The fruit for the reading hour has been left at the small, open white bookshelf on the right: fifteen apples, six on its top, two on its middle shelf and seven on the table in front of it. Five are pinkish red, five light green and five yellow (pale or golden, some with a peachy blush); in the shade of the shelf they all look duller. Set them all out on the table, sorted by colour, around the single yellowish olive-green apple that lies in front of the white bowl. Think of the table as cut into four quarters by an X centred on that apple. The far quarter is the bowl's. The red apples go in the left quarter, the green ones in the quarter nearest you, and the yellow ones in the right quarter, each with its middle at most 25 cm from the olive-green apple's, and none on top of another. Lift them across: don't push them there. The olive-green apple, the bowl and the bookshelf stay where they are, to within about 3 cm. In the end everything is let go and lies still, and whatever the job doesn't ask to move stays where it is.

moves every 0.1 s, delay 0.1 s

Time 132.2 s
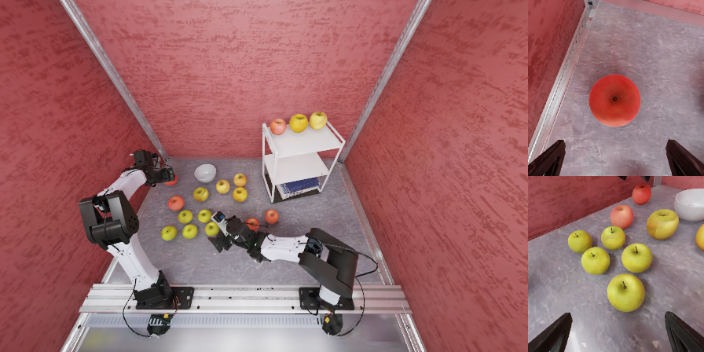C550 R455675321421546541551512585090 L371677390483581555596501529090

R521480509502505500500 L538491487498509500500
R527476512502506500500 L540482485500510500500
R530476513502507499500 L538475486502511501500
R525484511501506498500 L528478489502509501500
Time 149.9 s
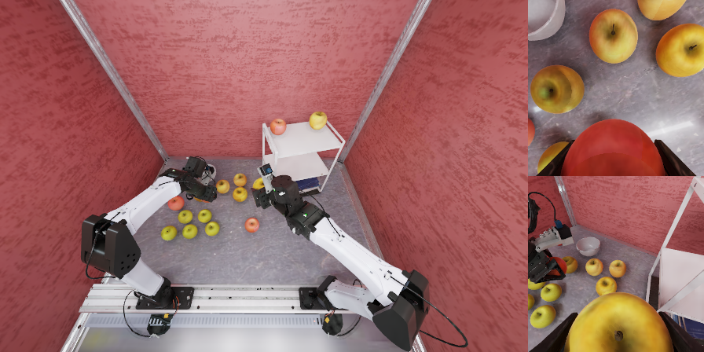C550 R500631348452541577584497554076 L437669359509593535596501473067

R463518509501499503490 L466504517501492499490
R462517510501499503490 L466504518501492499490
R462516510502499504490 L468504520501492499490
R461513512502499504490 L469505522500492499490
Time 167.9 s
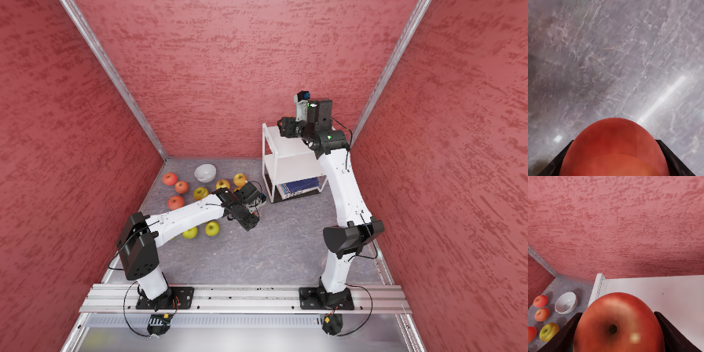C550 R525593394460533586592520535067 L489676332522596519566500425067

R501480490506499500490 L502477503504501496490
R501480490506499500490 L502478502504501496490
R501481490506499500490 L502478502504501496490
R501481490506499500490 L502478502504501496490
R501481490506499500490 L502478502504501496490
R501480490506499500490 L502478502504501496490
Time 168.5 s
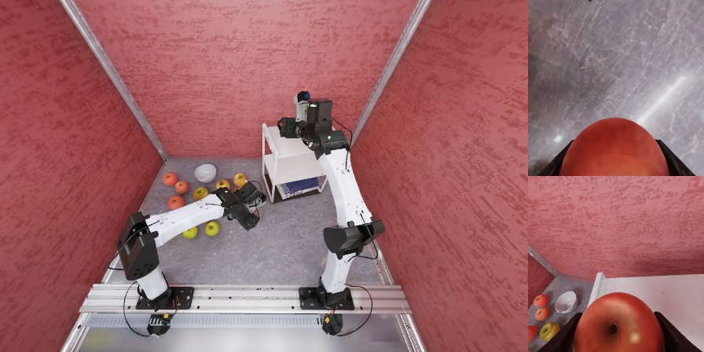C550 R525593394460534585592520535067 L489676332522596519566500425067

R501480491506499500490 L502479503503501496490
R501481492505500500490 L501485502502501498490
R501484494505500500490 L500495501
R501485495505500500490 L499502499
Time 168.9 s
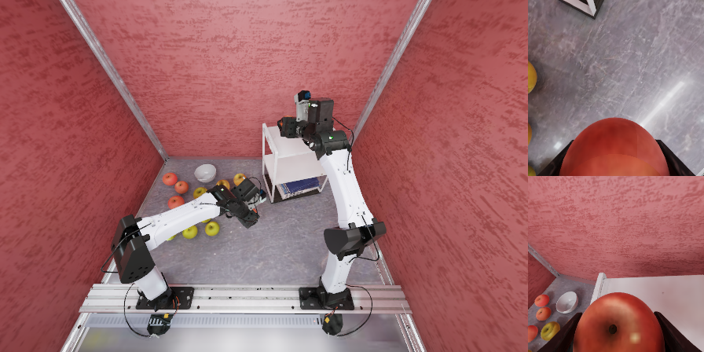C550 R525592393460533586591520535067 L490670333526594523566500425067

R501485495505500500490 L498503499
R501485495505500500490 L499503500
R501485494505500500490 L499503501
R501485495505500500490 L500502501
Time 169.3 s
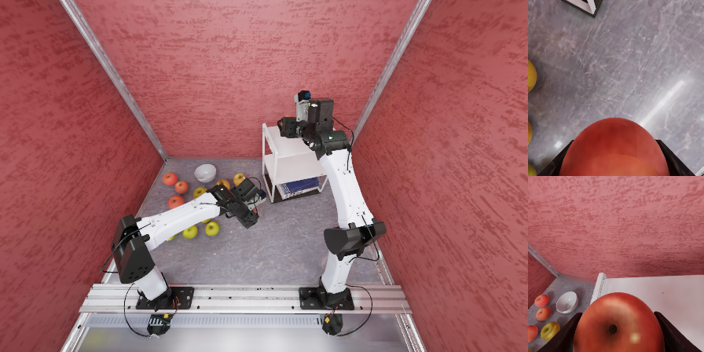C550 R526592393460533586591520535067 L489670333525594522566500425067

R501487495504500500490 L500502501
R500490497503500500490 L500502500
R500492498 L500503501
R500492498 L500503501
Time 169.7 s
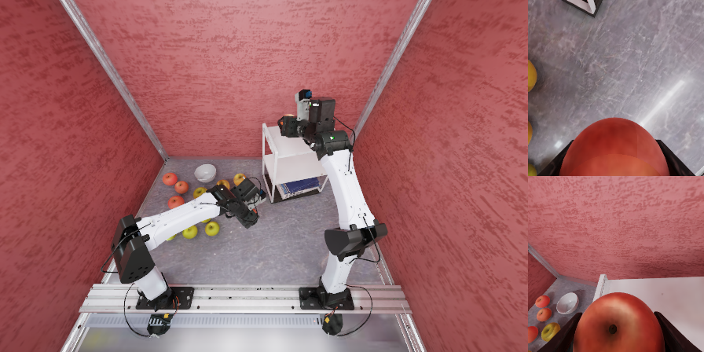C550 R526591392460531586591519536067 L489670333525594522566500425067

R500492498 L500502501
R502493490 L492502504500497500490
R504494483 L484501507500495500490
R506497472503501500490 L472501510500491500490
R507498466503502500490 L462501513500487500490
R506501464503503499490 L458502514500486500490
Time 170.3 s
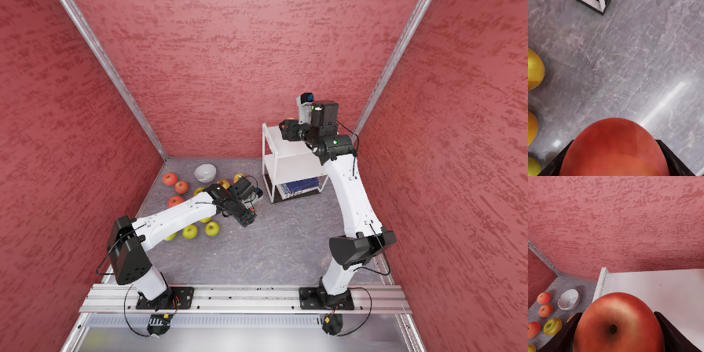C550 R527591386460532586591519535067 L485669334524594524569500428067

R506503466504503499490 L458502515500485500490
R504509468503504499490 L459503515500485500490
R502514469502504499490 L459504515500484500490
R501517471502505499490 L459505515500484500490
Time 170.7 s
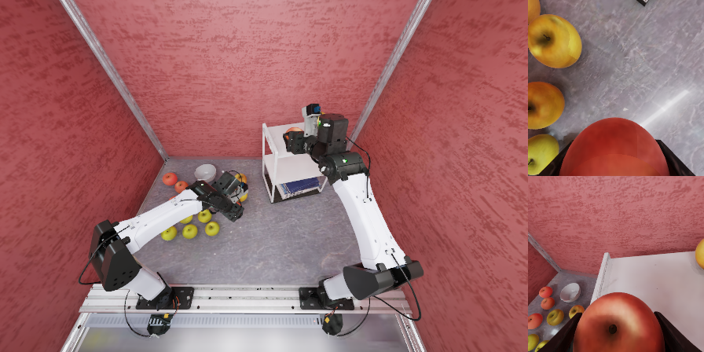C550 R530593373462531587592518534067 L471667339521594528579501438067

R502519472502506500490 L459505515500484499490
R502521472502507500490 L459506515500484499490
R502522473501508500490 L459506515500485499490
R502523474501508501490 L460506515500485500490
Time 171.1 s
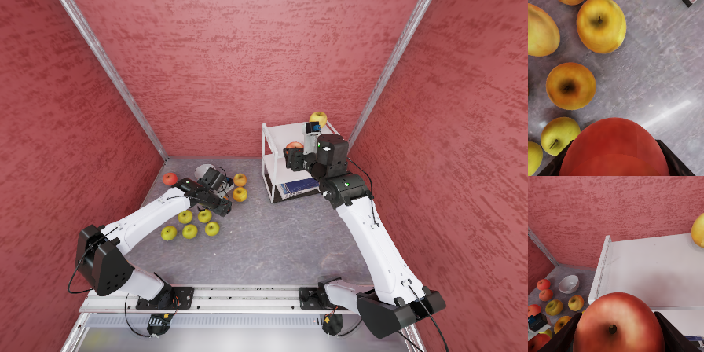C550 R530600361465531588594515531067 L457667343516594531587501452067

R503524475501509501490 L460507515500485500490
R503527476501510501490 L460507514500485500490
R503528477501510501490 L459507514500485499490
R502528478500510501490 L459506514500485499490
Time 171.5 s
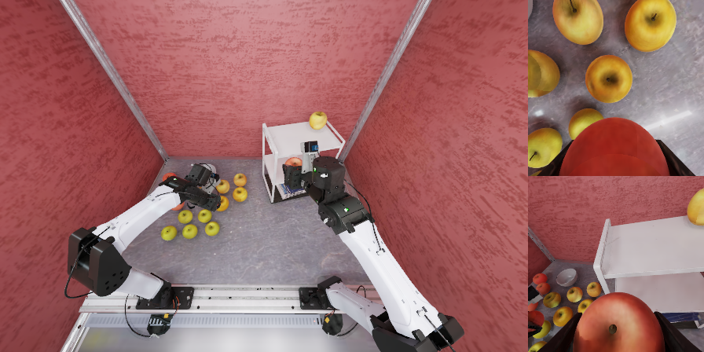C550 R529608350469531590595514528067 L444667348512594533594501465067

R503528479500511501490 L460506515501485499490
R503529479500512501490 L460507514501485499490
R504531479500512500490 L460507514500485499490
R504533480500512500490 L459507513500485499490
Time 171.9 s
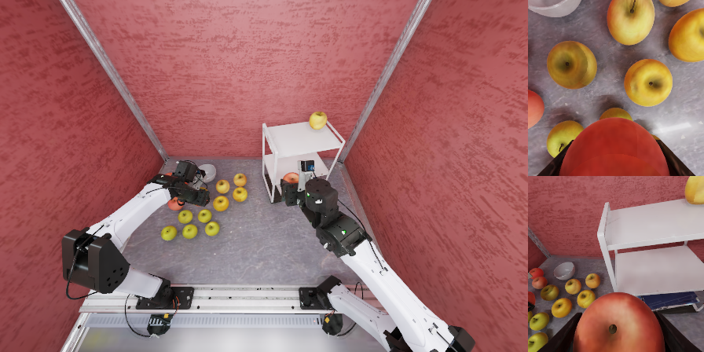C550 R528617341474531591596512523067 L430667352506593536598501480067

R505533481500513500490 L460508514500485500490
R504534483500513501490 L460508515500486499490
R504535484500514501490 L460508517500485499490
R503536486500514501490 L459509519500485499490
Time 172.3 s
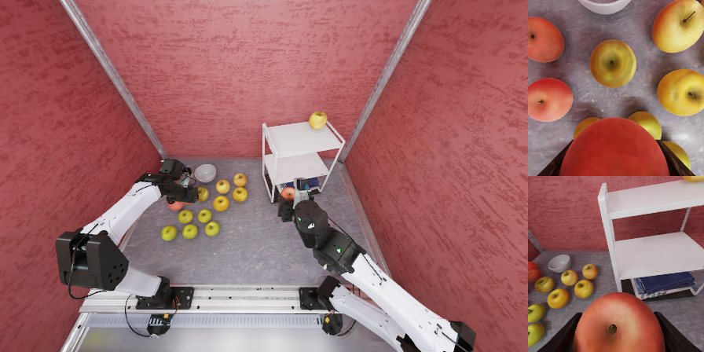C550 R526627333479532592598511518067 L417667355501593537600501495067

R503537486500514500490 L460509520500485499490
R502538489500514500490 L460509520500485500490
R501538490501514500490 L459509520500485500490
R500539493501514500490 L458509520500485500490
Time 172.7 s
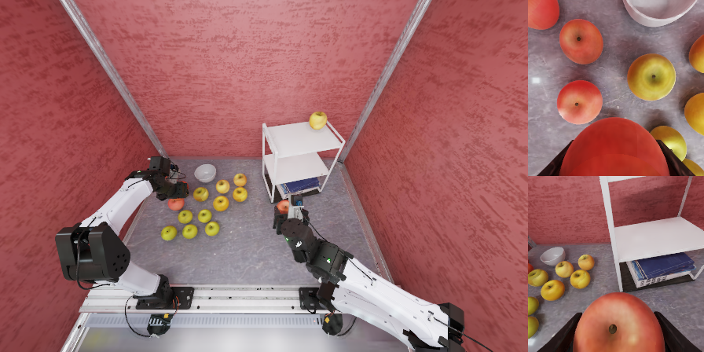C550 R524638327485533593599510513067 L404667359496593537599500510067

R499540495501513500490 L457510519500485500490
R499541498501512500490 L457512519500484500490
R498541499502512500490 L457514518500484499490
R498540499502511500490 L457516519500485499490
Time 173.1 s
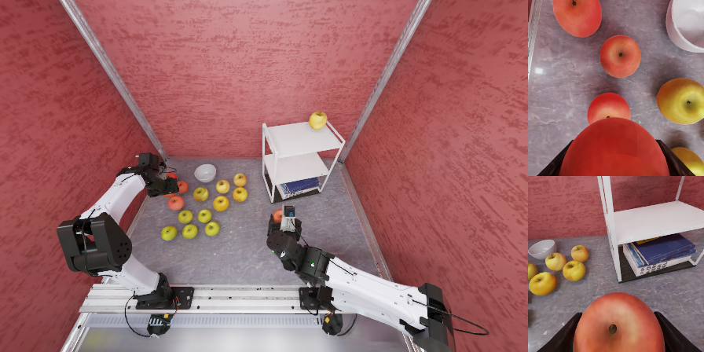C550 R521651324491535593599509506067 L391667364490592537597501525067

R498540499503510501490 L457518519500485500490
R500540500503509501490 L459522520500485500490
R501540500503509501490 L461525519500486500490
R501539501503508500490 L464532518500487500490
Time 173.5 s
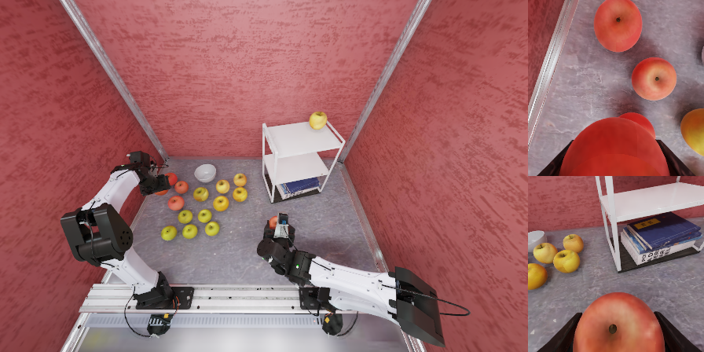C550 R518664324496536593600508502067 L378670368485592535592500538067

R502539502503507500490 L466537517500488500490
R505538503504506500490 L473543516500490500490
R506537503504506501490 L477547516501492500490
R506534504504505501490 L483550514501494500490
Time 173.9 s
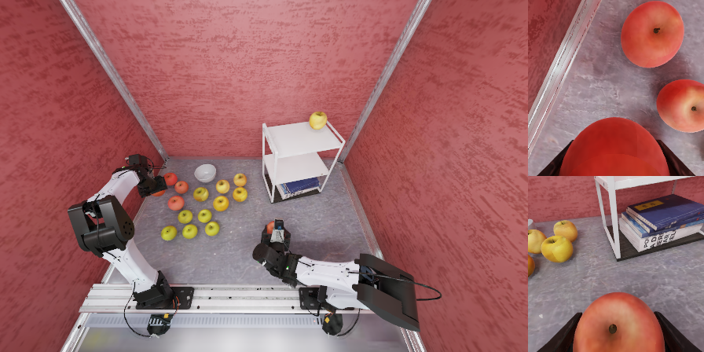C550 R516678324498536593600507499067 L370679372482593533588501547067

R506531505504505501490 L487555510501495500490
R508527504504505501490 L491556506500496500490
R508525504504505501490 L492553504499497500490
R509520503504504500490 L493544504500497500490
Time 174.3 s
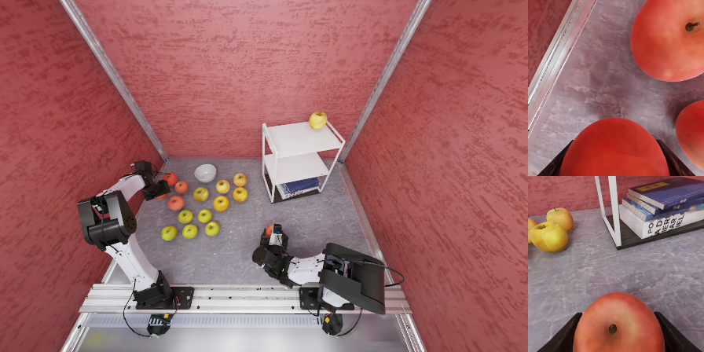C550 R515688325498536593600509499067 L367691374481592533587500549067

R510517503503504499490 L493537504500497500490
R511510501503504498525 L493529502500497500525
R511507500502504497525 L494524500499497500525
R512506498501503495522 L495523497498497500522
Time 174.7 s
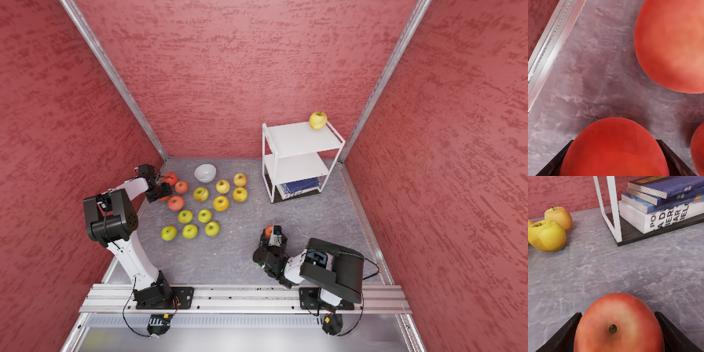C550 R514692327497533594599514498080 L366696376481591535587500549079

R515509497500503493500 L497525494496497499500
R516511497499503492500 L498526492496497498500
R517512497499503491500 L498526491495497498500
R517508492499503490500 L500518489495497498500
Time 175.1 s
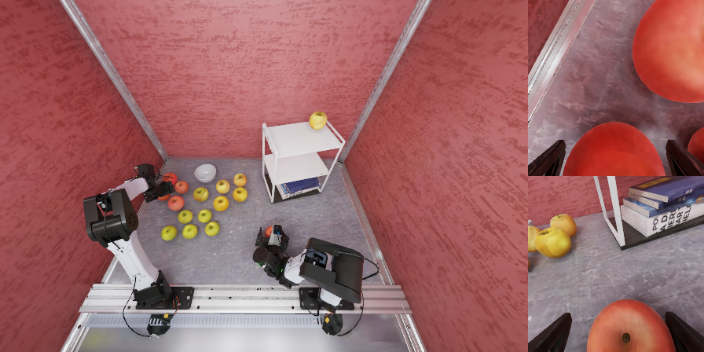C550 R513690327496532595598517498091 L366696378479590537587500549090

R517503488498503490500 L502511486495497498500
R517492480498504490500 L506492482495497498500
R516482474498504491500 L510474478495497498500
R515478471498504490500 L512457476496498498500
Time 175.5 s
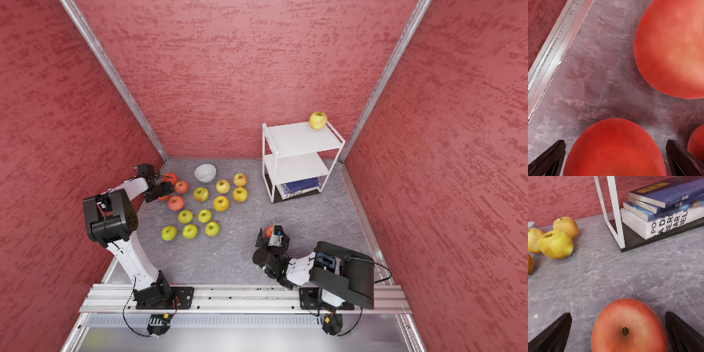C550 R513686324495531595598518499091 L366694376480591536587500549090

R518479471498505488500 L512448477497498499500
R523489476498506485500 L512459481496498499500
R526496481498506484500 L511474482495498498500
R527504488499506484500 L508496483493498498500
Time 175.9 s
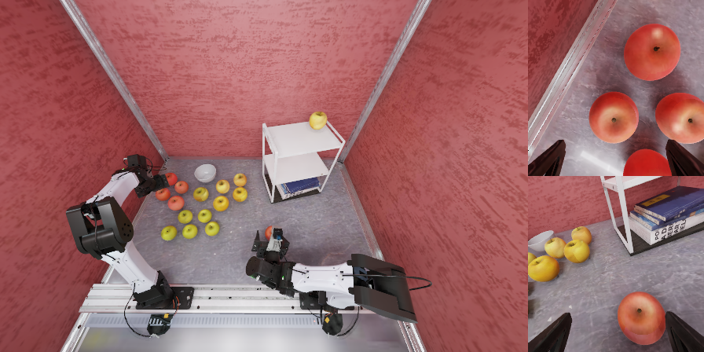C550 R510675317493533594598522500091 L369675373479590539587499550090

R524506493500505486500 L505509486492498498500
R520506496501504488500 L503512490494498498500
R517504498502504490500 L502510493496498498500
R514502499503503491500 L501509495497498499500
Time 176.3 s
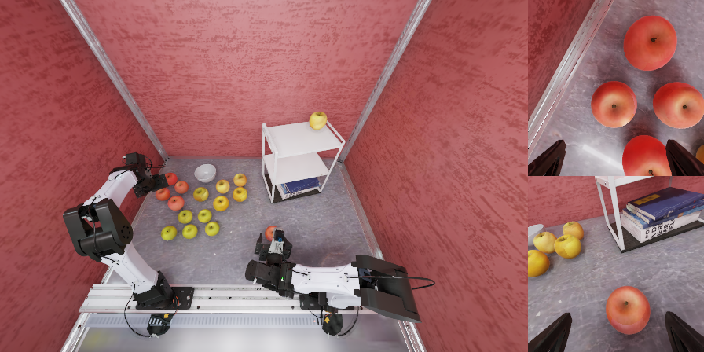C550 R514676315497535594599516497091 L370673370480591536587500550090

R512501499503503492500 L501509496497498499500
R512501499503503492500 L501509496497498499500
R512501499503503492500 L501509496497498499500
R511501499503502492500 L500508496497498499500
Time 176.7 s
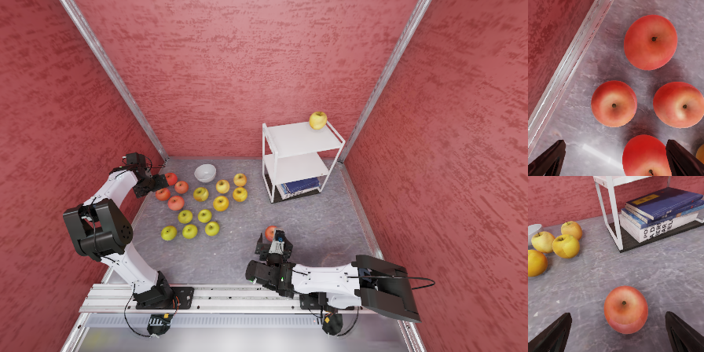C550 R514676315498535594599515496091 L370673370480591535587500550090

R511501499503502492500 L501508496497498499500
R511501499503502492500 L501508497497498499500
R511501499503502492500 L500508497
R511501499503502492500 L500508498
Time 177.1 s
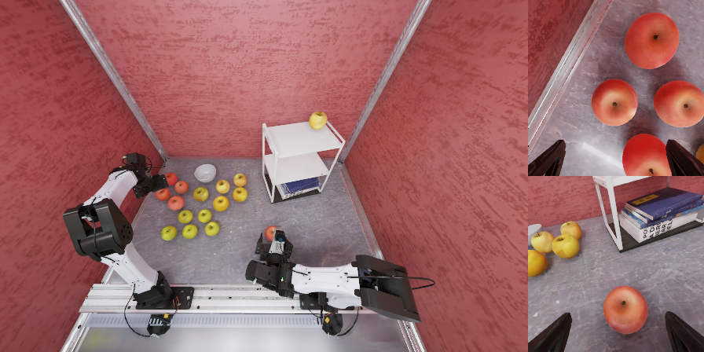C550 R514676315498535594599515496091 L370674369480592535586500551090

R511501499503502492500 L500507498
R511501499503502492500 L500507498
R511501499503502492500 L500507498
R510502499502502493500 L500507498
R508503499501501494500 L500507499
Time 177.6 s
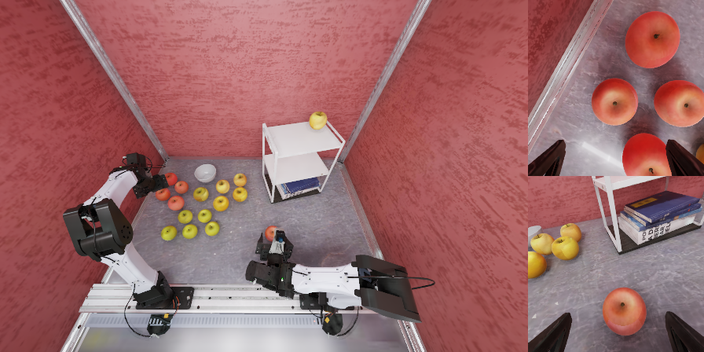C550 R515675315499534594599514496091 L371674369480592534586500551090

R506503499501501495500 L500507499
R504504499500501497500 L500507499
R504504499 L500507499
R503504500 L500507499
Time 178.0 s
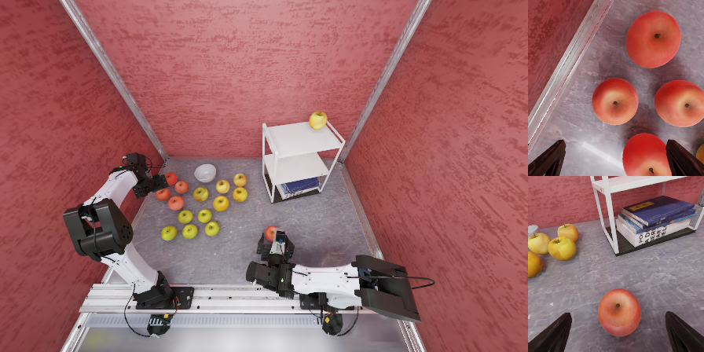C550 R516675314501533594599511495091 L370674369480592534586500551090

R502504500 L500507499
R502503500 L500507499
R502503500 L500507499
R502503500 L509506496499503500500
R503502501 L517506493499506500500
R505496503500500497500 L530505487499511500500
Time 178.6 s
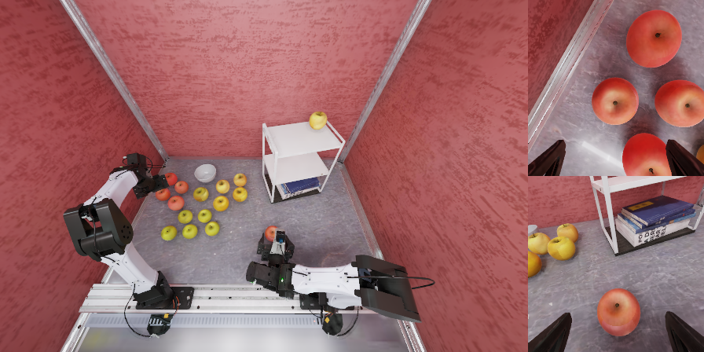C550 R516675314501533594599511495091 L371675369480592533586500551090

R507490506 L537496485502514501500
R512479512501500497500 L541486486505516501500
R515472516500500496500 L542482489507517501500
R517469518499499494500 L540486490507516501500
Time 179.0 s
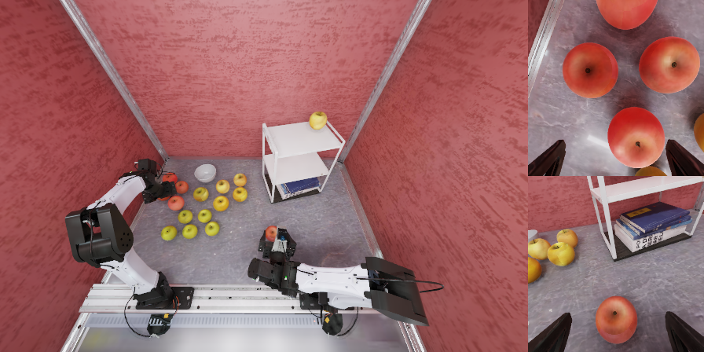C550 R519670317502531595599511494091 L383677363484593532591502541090

R514469518498497493500 L538491489506516500500
R508475515498495493500 L529493491505513500500
R506474516498494493500 L529492492505513499500
R506472517497494493500 L531492492505513499500
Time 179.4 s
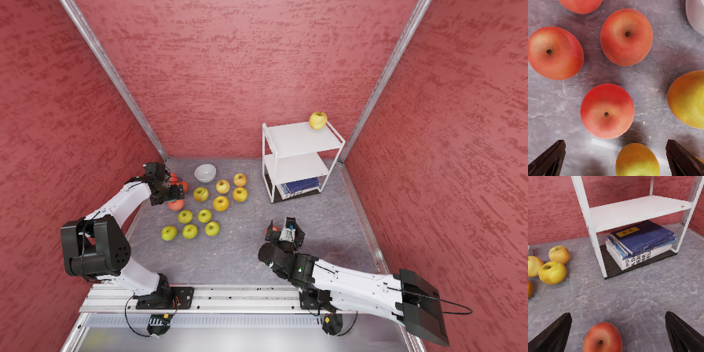C550 R525660322506529595599508491091 L394676359488593536596502528090

R504473517498495496500 L529493492504512499500
R503469517498494496500 L531492491504513499500
R504471518498493495500 L531493490505513499500
R503474517498494496500 L528494489504512499500
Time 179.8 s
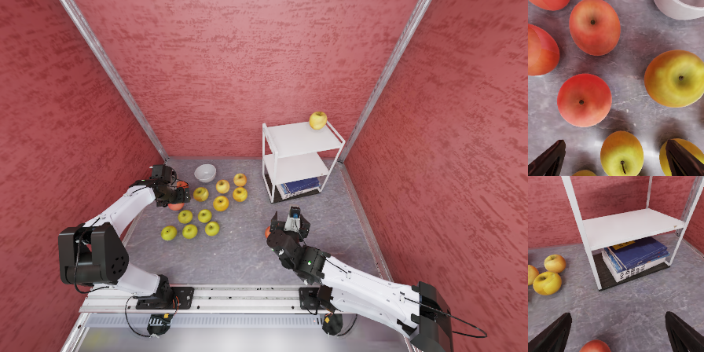C550 R530651328508529595599504490091 L403675356491592538598502518090

R504471518499493497500 L530493489504513499500
R503470519498493496500 L532493490504513499500
R502472517499493497500 L529495490504512499500
R503469518499493497500 L531495489504513499500
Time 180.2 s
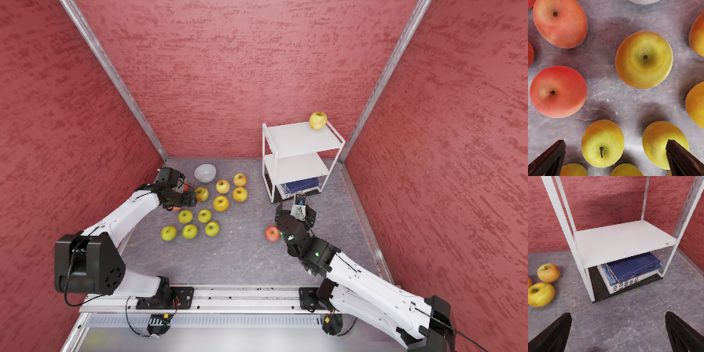C550 R534641334510529595599501489091 L413674352496592540600502506090

R503471519499492496500 L531494489504513498500
R502474518499492497500 L528494490504512498500
R502472521499492497500 L530494489504512498500
R502472522499492496500 L531495488504513498500
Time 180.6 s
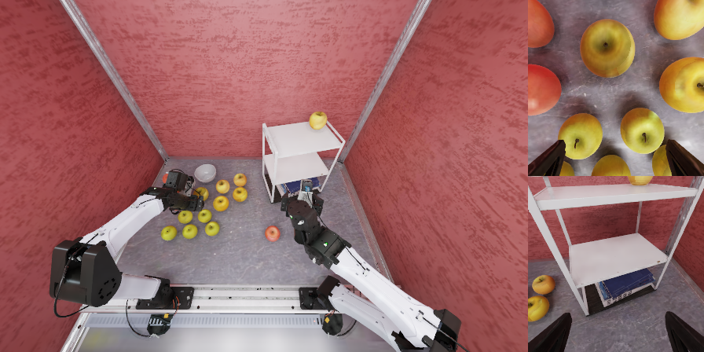C550 R539632340511529595599499489091 L422674349501591541600502495090

R500474520499492497500 L529495489504512498500
R502472522500492497500 L530495489504512498500
R502472524500492497500 L531495489504512498500
R501474522500493498500 L528495490503511498500
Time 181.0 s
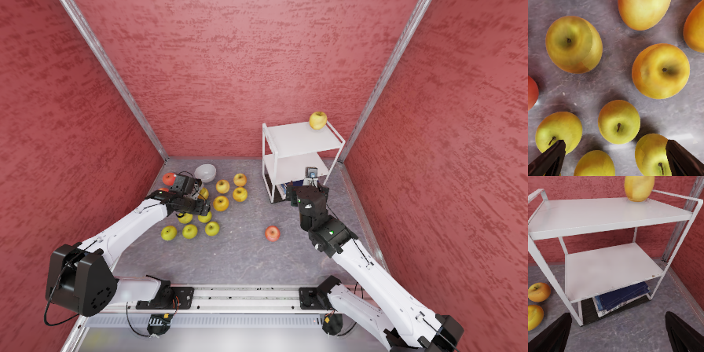C550 R543624346511529595599495490091 L431674345506591542599502484090

R502473524500493498500 L529495489503511498500
R503472525500492497500 L530495488503512498500
R501475524501492497500 L528495488503511498500
R503475526501493497500 L531495486503512497500
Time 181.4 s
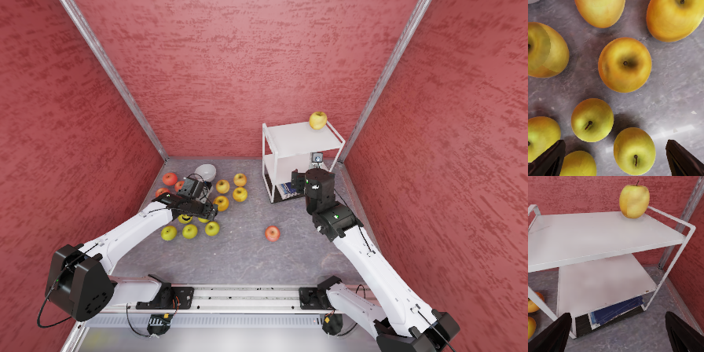C550 R548615354512529595599493490091 L441673342511590541596501471090

R502475527501492497500 L534495485503512497500
R503474530501492498500 L540495483504514497500
R504476529501493498500 L542495483504515497500
R502479528501493498500 L541494484504514497500
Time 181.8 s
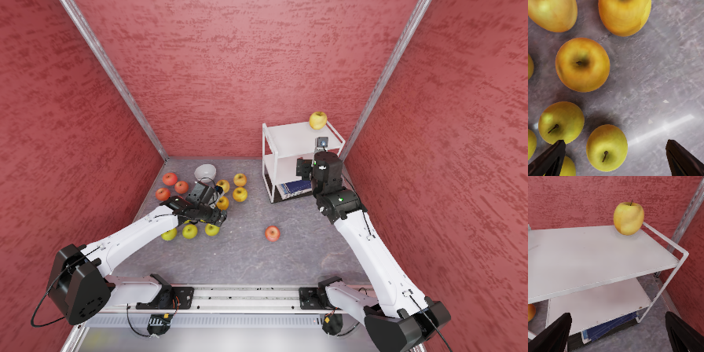C550 R552608363513529595599490490091 L453673337518590540590501457090

R501481528501493497500 L540494485503513497500
R502483529501493497500 L541494487503513497500
R503483530502493497500 L542494489503513497500
R503483531502493498500 L544494490504513496500
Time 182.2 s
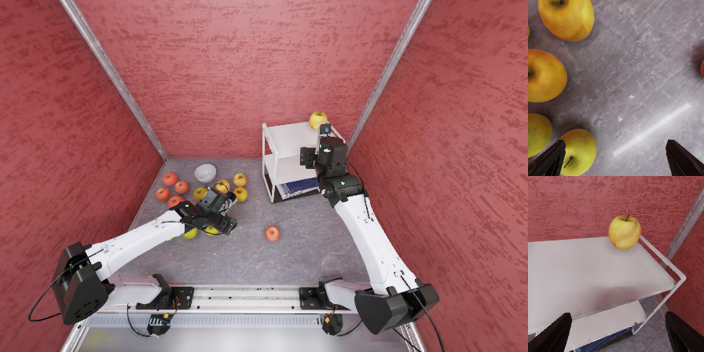C550 R555603371513529595599487491091 L466672330525590537582501443090

R503483531502493498500 L545494489504514496500
R502484531502494498500 L545494489504514496500
R503485531502494498500 L546494490503514496500
R503487532502494498500 L546495490503514496500
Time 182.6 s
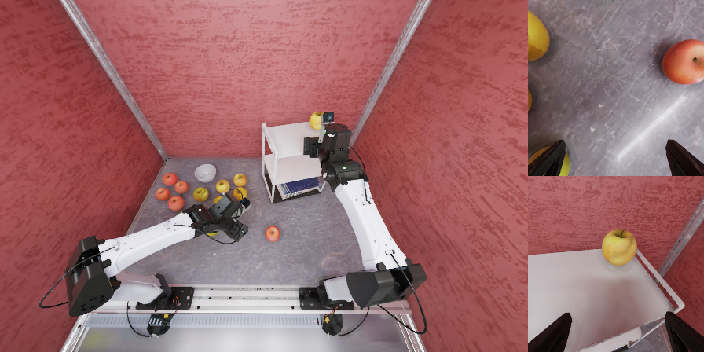C550 R559599381513528595598485491091 L479673325531589534573501432090

R504488533502494498500 L547496490503515496500
R503490534502494498500 L547499490503516496500
R502492532501494498500 L546501491503515496500
R499494524501494498500 L535500494502512496500
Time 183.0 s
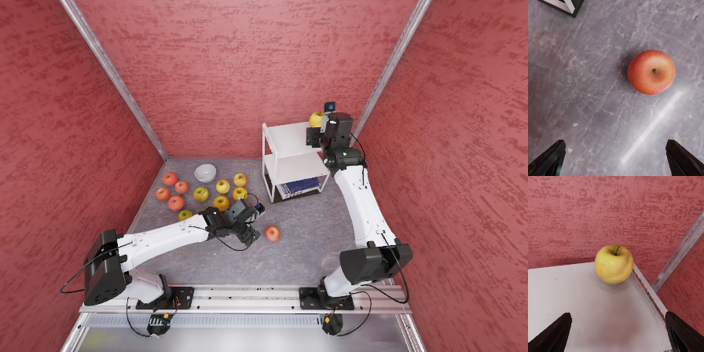C550 R562596390514528595598483491091 L492674321535588531563502423090

R499496521501494499500 L531501496502510495500
R498498518501494499500 L527501498502509495500
R499497519502495499500 L528502498502508495500
R498499518502495500500 L526502498501508496500
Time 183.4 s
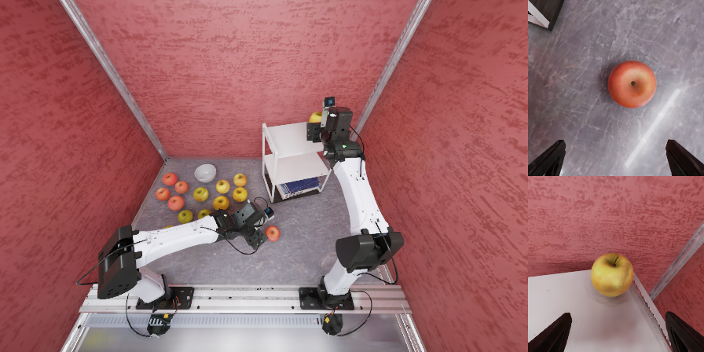C550 R563595396513528595598481492091 L500676319538588529557502418090

R497498515502495500500 L521499499501507496500
R497498513502495500500 L518499500501506496500
R497497511502495500500 L516499501501505496500
R497497511502495500500 L515501501501505496500
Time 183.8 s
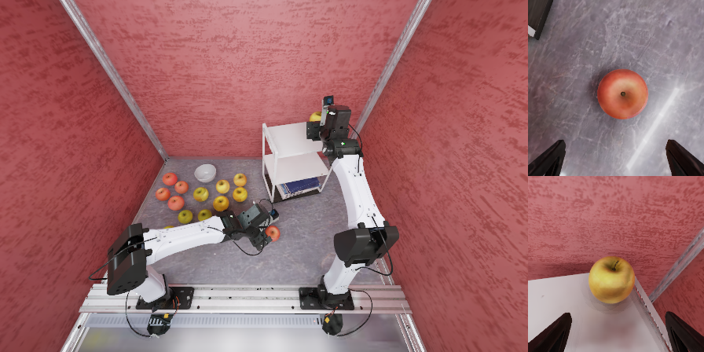C550 R563596399513528595598481492091 L504678319539588527554502416090

R497498511502495500500 L515502501501505496500
R497499512502495500500 L515502500501504496500
R497500511502495500500 L515502500501504496500
R497498510502495500500 L513500500501504496500
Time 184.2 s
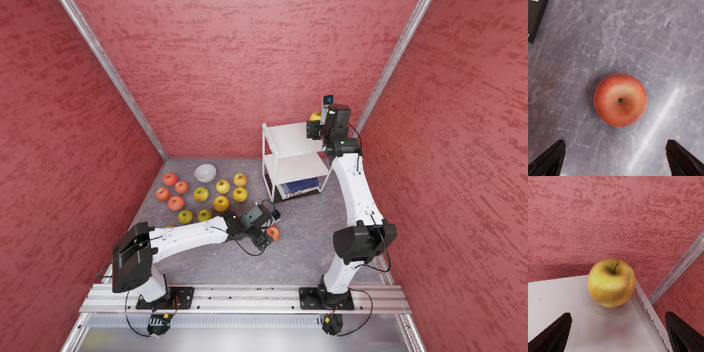C550 R564597401513528595598481492091 L506680319540588527553502415090

R497497508502495500500 L511498501501504496500
R497496507503496500500 L509496501501503496500
R496496506502496500500 L508496500500503496500
R496497506502496501500 L508496500500503497500
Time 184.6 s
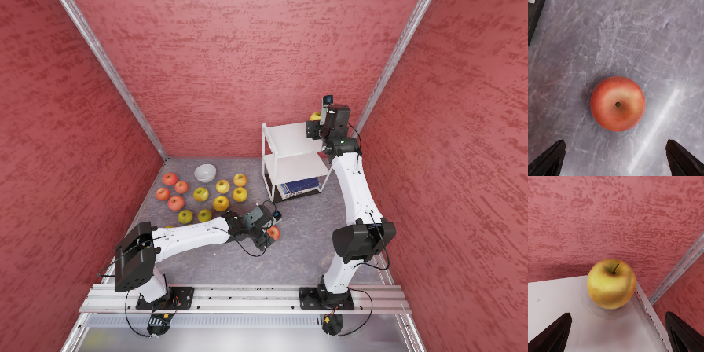C550 R564597401513528595598481493091 L507681319540587527553502415090

R496497506502495501500 L508497500500503497500
R496497506502495501500 L507497500500503497500
R496497506502496500500 L507497500500503497500
R496497506502496500500 L507497500500503497500
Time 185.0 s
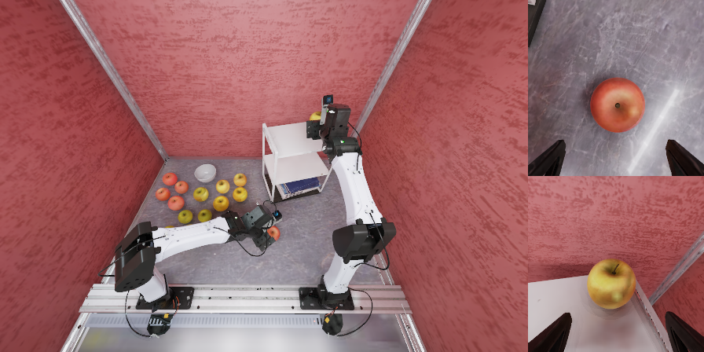C550 R564597401513529595598481493091 L507680319541587527553502415090

R497497506503496500500 L507497500500503497500
R496497507503496501500 L507497500500503497500
R496497507503495501500 L507497500500503497500
R496497507502495501500 L506497500500503497500
R496497507503496500500 L504498500
R497497506503496500500 L502499501
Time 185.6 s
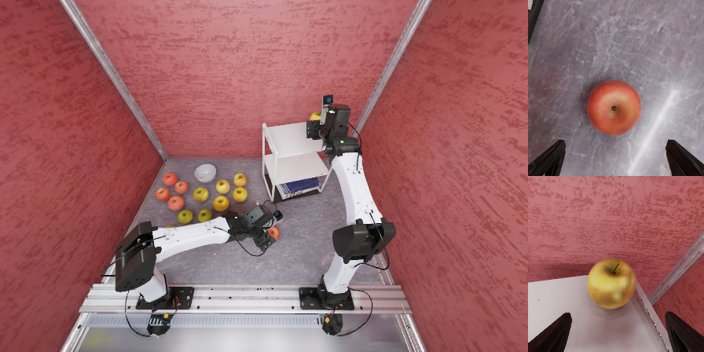C550 R564597401513529595598481493091 L509680319543587526551501414090

R497497506503496500500 L501499501
R496497507502496501500
R496497507502496501500
R496497507503496501500
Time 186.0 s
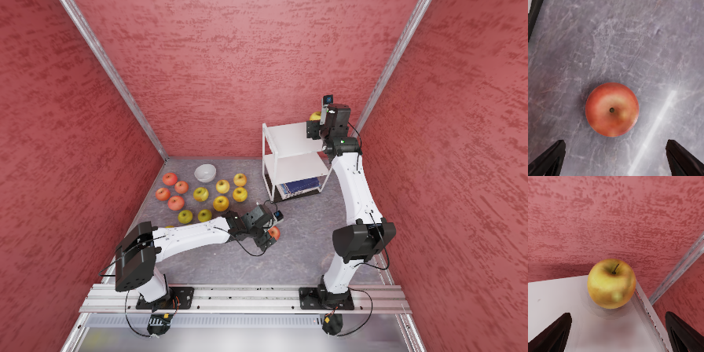C550 R564597401513529595598481493091 L509680319544586525550500413090

R496498506502495500500
R496498506502495500500
R496498506502496501500
R497498506502496501500
R497498506502496501500
R496498506502496500500
R497500513503495500500 L502506503500500501500
R497502520504494501500 L503511505
R497506531504493501500 L507520509500499502500
R498507539505492501500 L511526512
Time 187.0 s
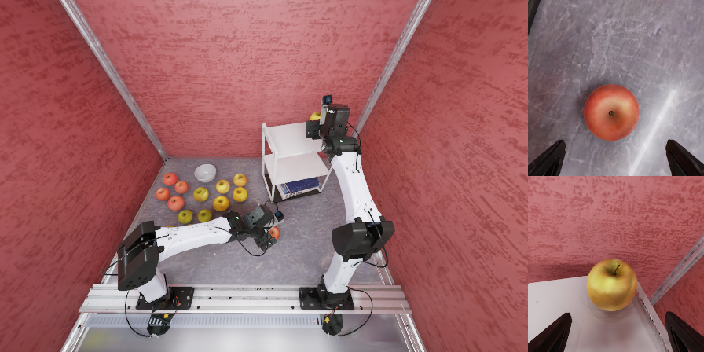C550 R564598403512529595598481493091 L510682319543586525549500413090

R498507542506492501500 L514527513
R499507541506493500500 L515526513
R499503535505494500500 L514520511
R498499530505494500500 L513515511
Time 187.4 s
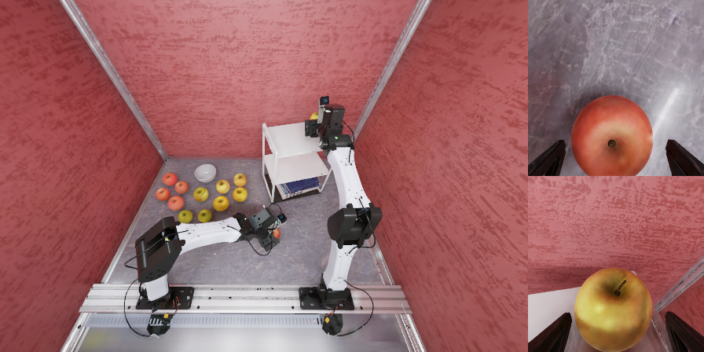C550 R565604415510529595598481495091 L513692322541588524550500413090

R498497523505495500500 L511510509
R498500518504495500500 L509507508
R498502513502495500460 L506504506501500499460
R498501510502495500460 L503501505501500500460
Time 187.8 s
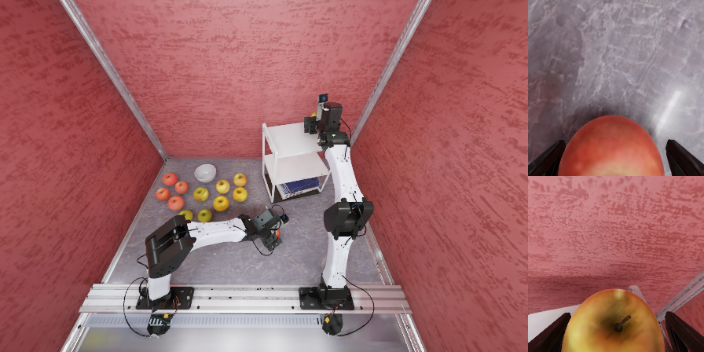C550 R565604421509526596598482496082 L516696324542587525550500413081

R498500507502495500460 L501500503501500500460
R498500506502496500460 L500500503501499500460
R499500506502496500460 L500500503501499500460
R499500506502496500490 L500500503501499500460
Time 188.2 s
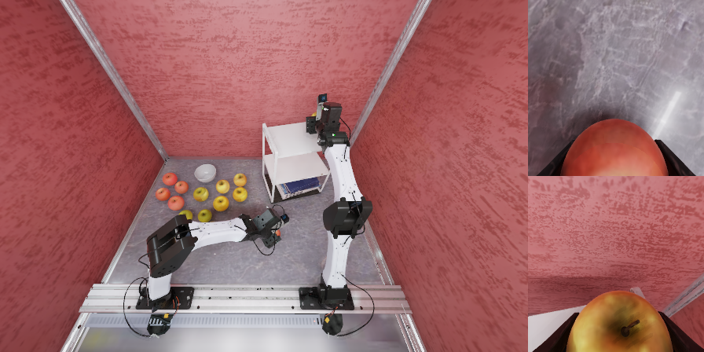C550 R565604422509526596598482496073 L517696324543587525549501413067

R496483499502496500490 L498484502
R493466492502496500490 L496469501
R492459480502496500490 L494453500
R492462468502496500490 L494440499
